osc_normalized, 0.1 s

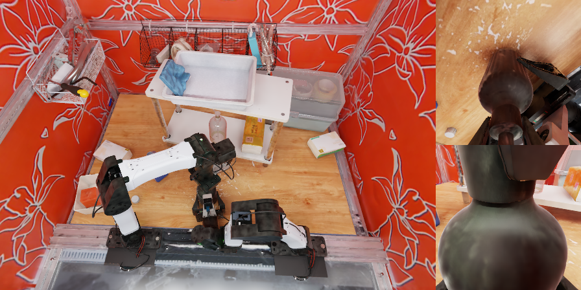R 160 38 50, 98 17 -7, 17 -99 2, 75. L 164 43 145, -1 2 -100, -73 -68 -1, 32. Camera -173 -21 932, 55 3 -84, 5 -100 0

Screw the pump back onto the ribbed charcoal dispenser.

[-0.001, 0.003, -0.001, 0.003, 0.002, 0.004, -0.99, 0.000, 0.000, 0.000, 0.000, 0.000, 0.000, 1.00]
